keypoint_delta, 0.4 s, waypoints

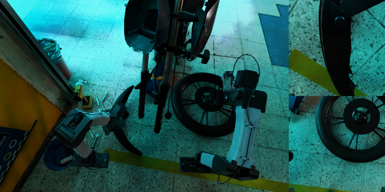R 356 662 359, 3 87 49, 100 -1 -5, 92. L -200 1027 326, 0 100 10, 88 -5 47, 92. Camera 1268, -1 87 49, 100 1 0

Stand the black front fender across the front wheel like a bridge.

R500500500 L496663510500500500500501500
